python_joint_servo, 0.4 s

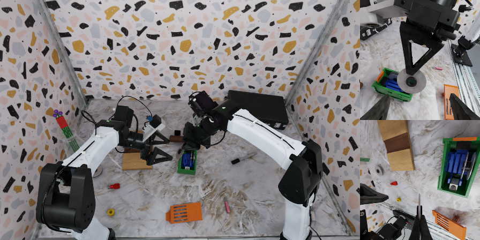R joints 42 112 108 -61 -20 52, 315 42 196, 7 50 -86, -10 -86 -51, 2. L joints -9 91 67 -46 67 51, 292 105 206, 0 -93 -36, -96 -11 27, 84. Camera -136 88 848, 66 -4 -75, -2 -100 3
right.servo_j([0.738, 1.960, 1.878, -1.066, -0.347, 0.909])
right.gripper.move(0.002)
left.servo_j([-0.153, 1.596, 1.178, -0.810, 1.161, 0.898])
left.gripper.move(0.084)

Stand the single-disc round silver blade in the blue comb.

right.servo_j([0.826, 2.268, 2.221, -1.340, 0.176, 0.911])
right.gripper.move(0.000)
left.servo_j([-0.047, 1.681, 1.024, -0.809, 1.170, 1.475])
left.gripper.move(0.085)
